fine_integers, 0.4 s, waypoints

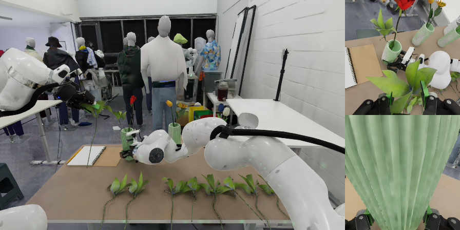R 676 242 44, 75 56 -35, 60 -80 0, 73. L 507 333 356, 48 -56 -68, -37 -83 42, 45. Camera -304 -32 606, 94 1 -33, 1 -100 -1
67582,24182,4434,-22045,-7297,-15235,7283,50663,33279,35611,24523,-3080,7976,4478

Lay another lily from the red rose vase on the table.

67586,24189,4440,-22047,-7276,-15226,3255,43915,32598,26557,28318,-875,3340,548
